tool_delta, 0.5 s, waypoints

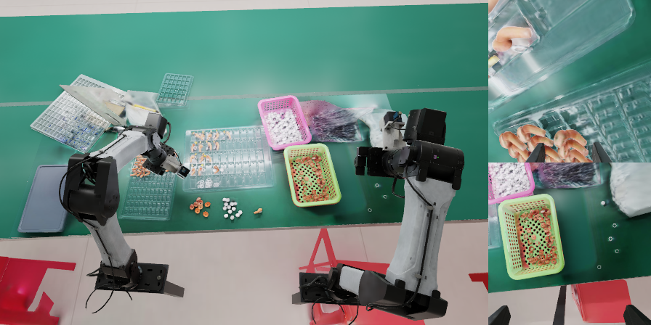R 333 655 341, 2 89 45, 100 1 -7, 95. L -281 937 472, 5 99 10, -50 11 -86, 40. Camera 976, 0 89 46, 100 0 0

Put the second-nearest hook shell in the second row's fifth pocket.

R500500500 L500502516498501500499
